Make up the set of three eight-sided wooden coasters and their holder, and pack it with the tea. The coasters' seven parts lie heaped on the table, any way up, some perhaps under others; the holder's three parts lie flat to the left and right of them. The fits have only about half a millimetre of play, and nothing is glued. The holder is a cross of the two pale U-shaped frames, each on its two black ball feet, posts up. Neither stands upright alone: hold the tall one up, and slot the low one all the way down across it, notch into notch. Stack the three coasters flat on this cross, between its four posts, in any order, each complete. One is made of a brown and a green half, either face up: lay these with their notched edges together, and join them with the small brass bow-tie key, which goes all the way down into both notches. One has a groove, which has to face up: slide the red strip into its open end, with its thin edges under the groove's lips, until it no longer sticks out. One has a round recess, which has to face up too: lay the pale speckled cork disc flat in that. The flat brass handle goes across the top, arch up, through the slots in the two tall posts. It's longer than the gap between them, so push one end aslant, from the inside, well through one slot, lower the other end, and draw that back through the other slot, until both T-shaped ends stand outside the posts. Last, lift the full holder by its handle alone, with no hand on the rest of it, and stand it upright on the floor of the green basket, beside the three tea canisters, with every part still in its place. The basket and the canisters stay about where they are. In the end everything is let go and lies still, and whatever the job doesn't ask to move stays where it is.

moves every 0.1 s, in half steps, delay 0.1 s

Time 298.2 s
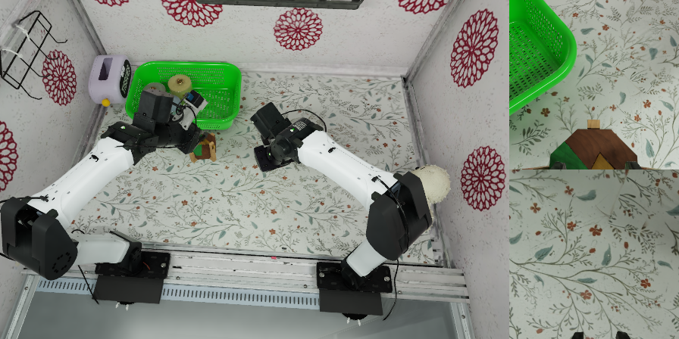C562 R507692358481593531592505540020 L461680378546568557579498439039

L474466602512448499490
L474466606514448499490
L476458612518446499490
L476454614520446499490
L475452616522446498490
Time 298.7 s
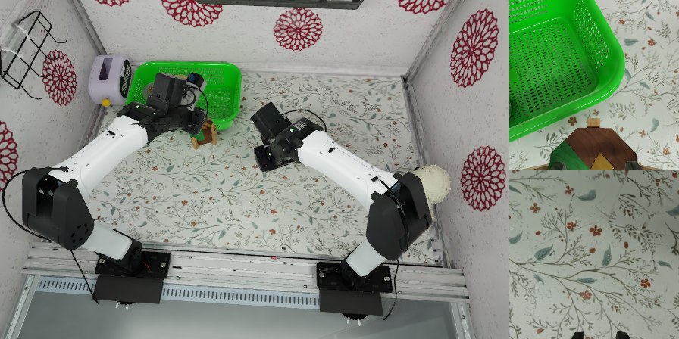C562 R507692358481593531592505540020 L460682393529572563592499460039

L470452615522444498490
L468456613520444500490
L465464615520442502490
L464466611518442503490
L460462605518442503490
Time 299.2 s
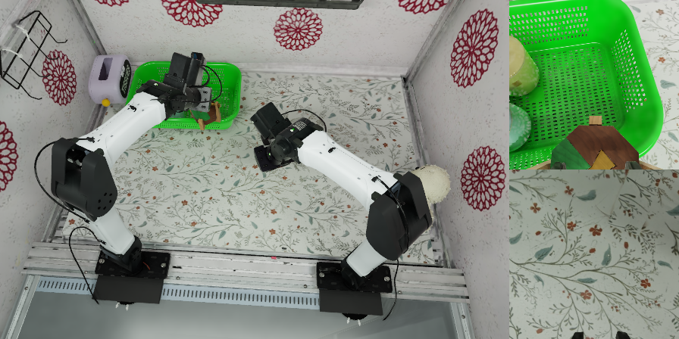C562 R507692358481593531592505540020 L460682411512572568599500483039

L458458603518442503490
L456456606518442503490
L456456608520442502490
L459464599522448502490
L463474589524454500490
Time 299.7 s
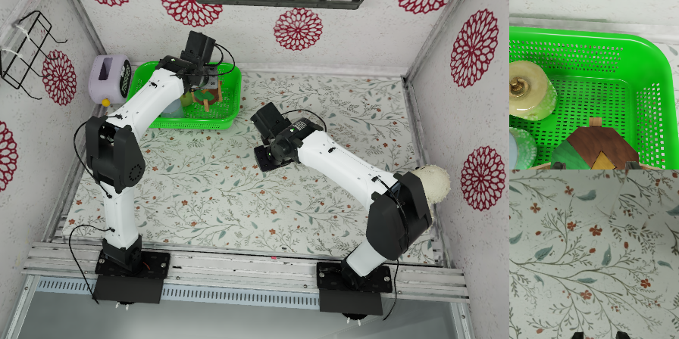C562 R507692358481593531592505540020 L460680429495570571600499508039

L464502561522462502490
L465524543520470502490
L466536529518476505490
L470534528520480504490
L472518532524482504490
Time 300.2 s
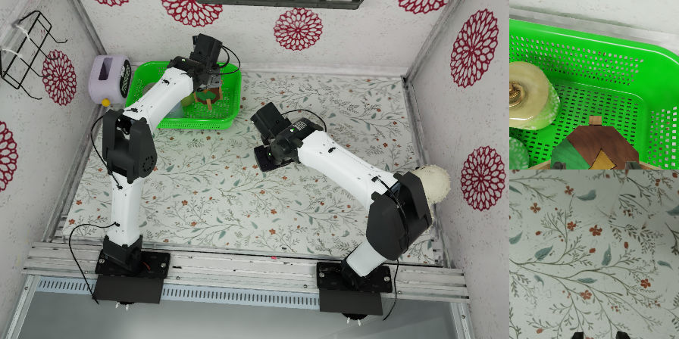C562 R507692358481593531592505540020 L458693433489572568599501516039

L474500534526482502490
L474490534526482502490
L472486532524482504490
L472486530522482504490
L470488526522482504490
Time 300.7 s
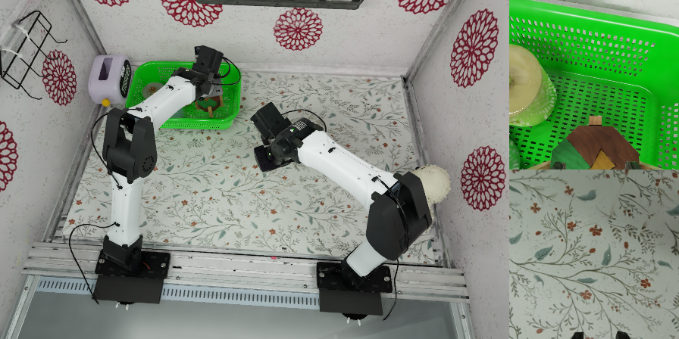C562 R507692358481593531592505540020 L458698433489572569599500516039

L470492526521482506490
L470494524519484507490
L472488526521484506490
L472484526520484504490
L472482526521484506490
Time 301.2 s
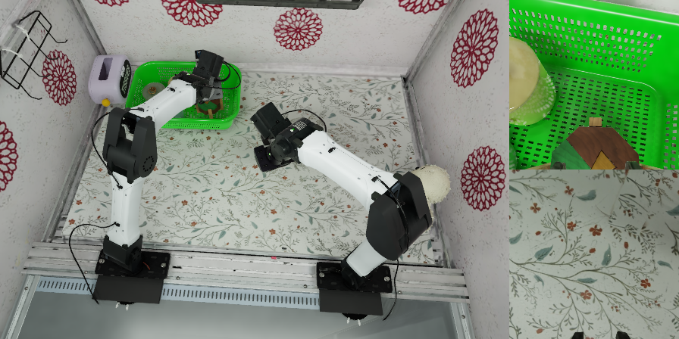C562 R507692358481593531592505540020 L458702433488572569599500517039

L472476526521484506490
L472474526521484506490
L472476526519484507490
L472476524519484507490
L474476522516484505490
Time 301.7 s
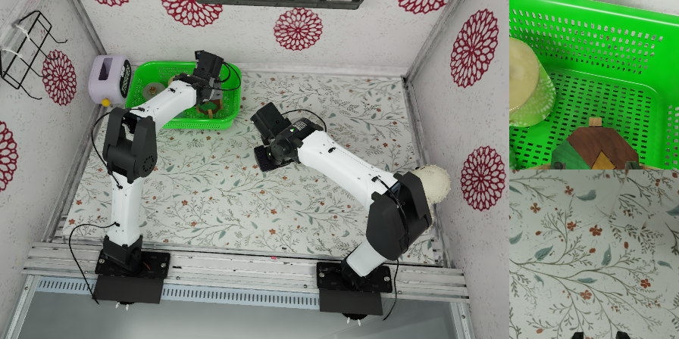C562 R507692358481593531592505540020 L458702434487570570598500518039

L477482518514486505490
L483486513510490503490
L490492507506494504490
L496496502
hold
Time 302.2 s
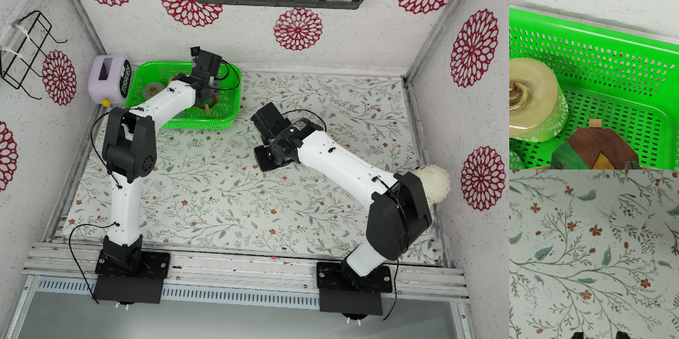C562 R507692358481593531592505540020 L455699437481565574597501524039

hold
L504502498
L504504498
L504504498
L504502498
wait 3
L506508500
L508514499500502498490
L508522499
L506524500
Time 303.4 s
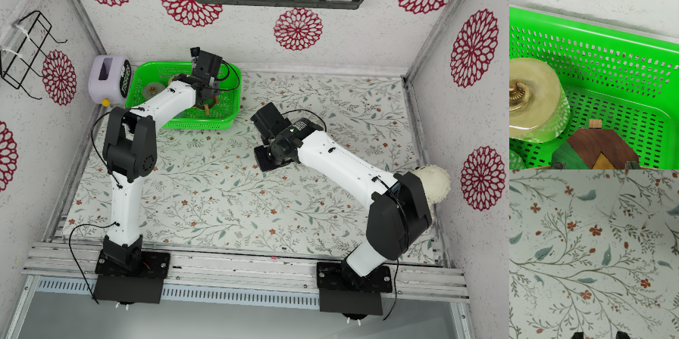C562 R507692358481593531592505540020 L454701436481565573597501524039

L506518504
L506512506
L506510506
L506508504
L506508504
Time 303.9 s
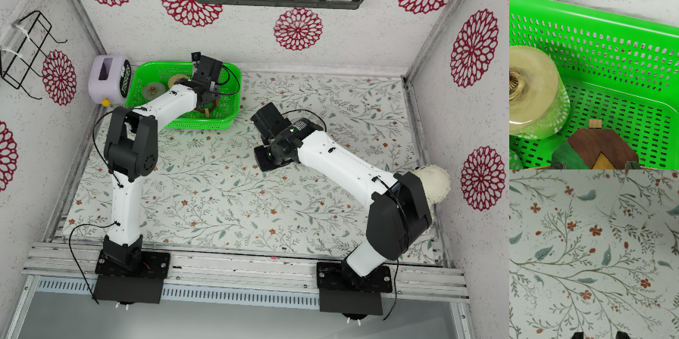C562 R507692358481593531592505540020 L454705436481566573597502524039

L506508504
L506508504
L504510504
L504508502
L504506502
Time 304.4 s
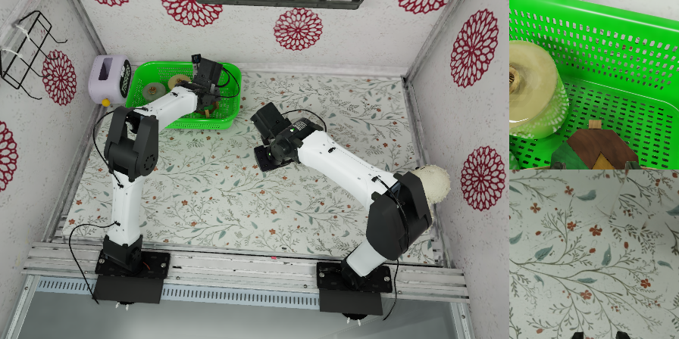C562 R507692358481593531592505540020 L454706436481565574597501524039

L504504502
L504504500
L504504500
L504504500
L504504500
L504504500
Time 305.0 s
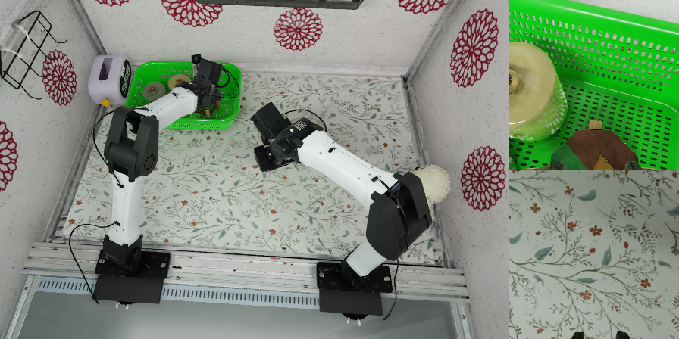C562 R507692358481593531592505540020 L454706436481564574597500524039

L504504500
L504504500
L504504500
L504504500
L502504500
L502504498
L502504498
L502504498498502500514
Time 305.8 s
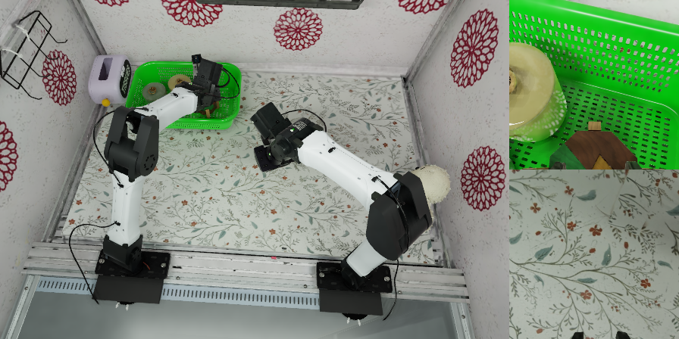C562 R507692358481593531592505540020 L454706437481564574597500524039

L502504498498502500513
L502504498498502500510
L498506494
L495508492
L495508492
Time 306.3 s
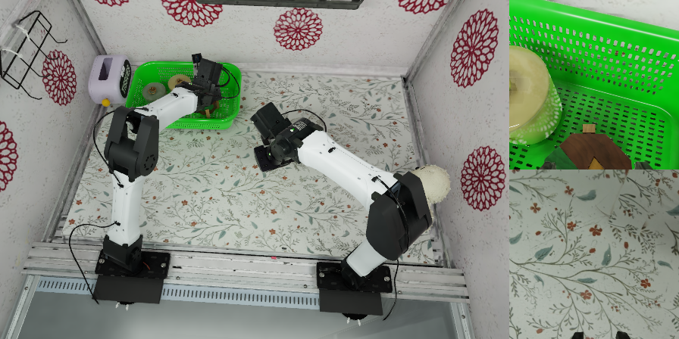C562 R507692358481593531592505540020 L455706437483564575597498524050

L496508494
L496506494
L496506494
L496504494
L498502496
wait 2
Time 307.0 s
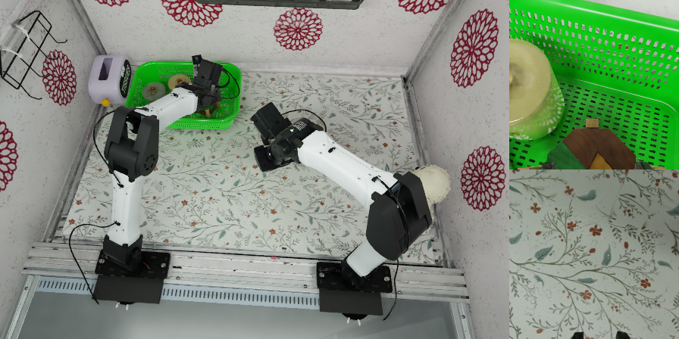C562 R507692358481593531592505540020 L455707436482565574597500524050

hold
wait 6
L501486486
L504476472500498502500
L505466456498498502500
L508444449498498502500
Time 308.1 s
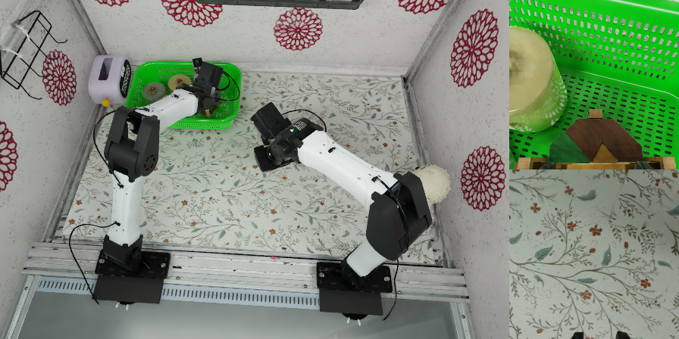C562 R507692358481593531592505540020 L455709433481568571597503523050

L505406464504496498500
L499384480508494495500
L498380468508494497500
L502378452508494497500
L507380431506494498500
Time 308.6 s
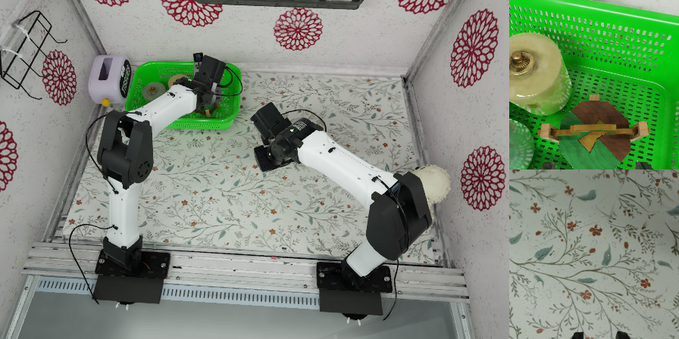C562 R507692358481593531592505540020 L457695426481567571597504522050

L513384427504496498500
L513384431506496496500
L511384435508494493500
L503412454508494495500
L496440472506494496500
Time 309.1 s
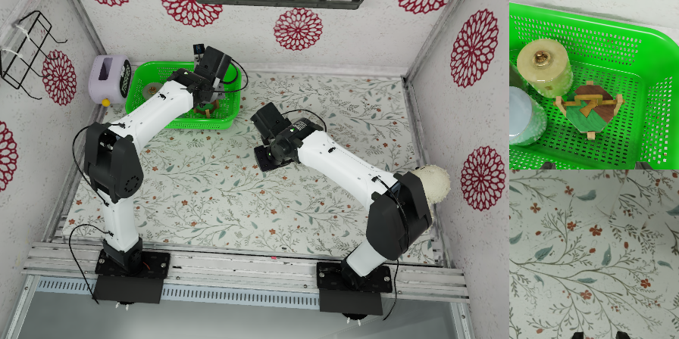C562 R507692358481593531592505540020 L462677414483566573598502521050

L489466487504494498500
L488476495504494498500
L490474499506494496500
L492472501508494495500
L494472500506494496500
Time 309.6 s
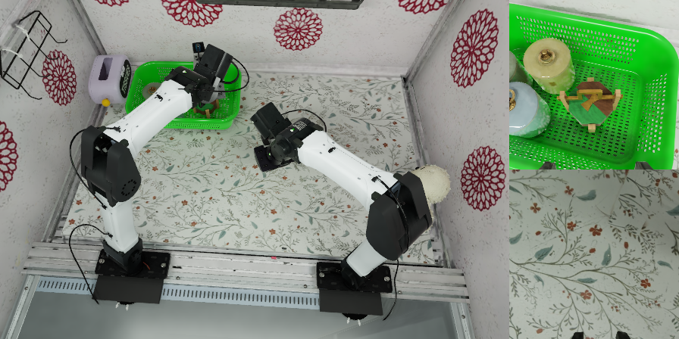C562 R507692358481593531592505540020 L461676412482567572598503522050

L496474500506496496500
L496478500506498498500
L498490498
hold
L502508502
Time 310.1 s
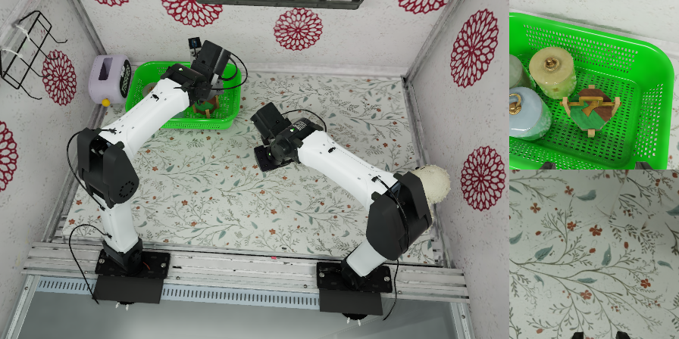C562 R507692358481593531592505540020 L461671412482564574597500524050

L502512502
L502510502
L502510502
L502510502
L500510502
L500510502
L500510500
L502506500
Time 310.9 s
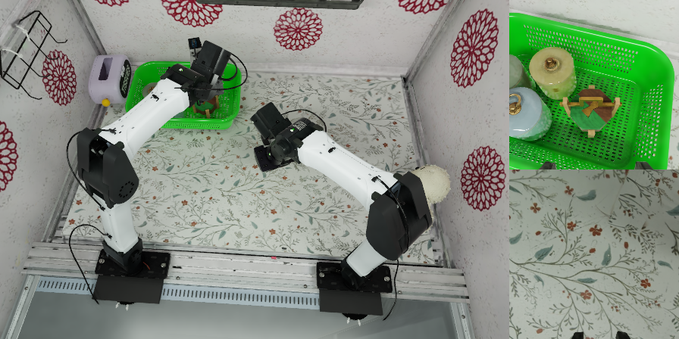C562 R507692358481593531592505540020 L461672412482564574597500524050

L502506500
L500504502
hold
hold
L502504500
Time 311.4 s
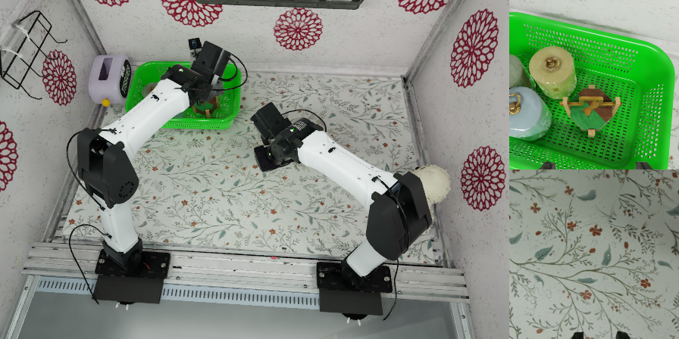C562 R507692358481593531592505540020 L461672412482564574597500524050

L502504500
hold
hold
hold
hold
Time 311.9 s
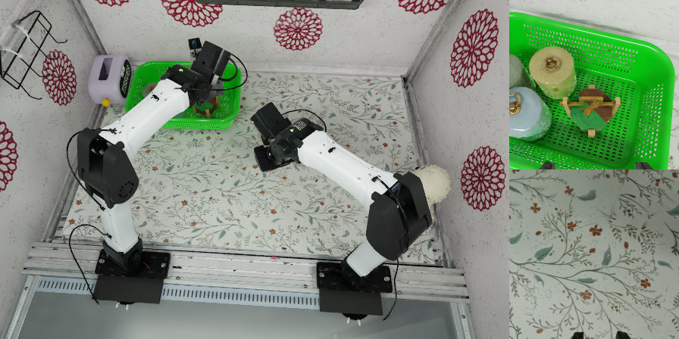C562 R507692358481593531592505540020 L461672412482564574597500524050

hold
hold
hold
hold
hold
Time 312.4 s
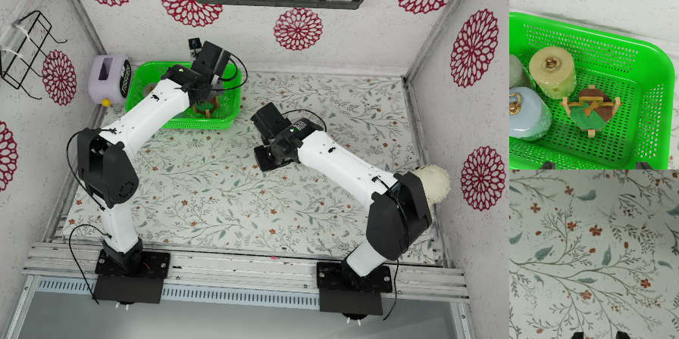C562 R507692358481593531592505540020 L461672412482564574597500524050

done
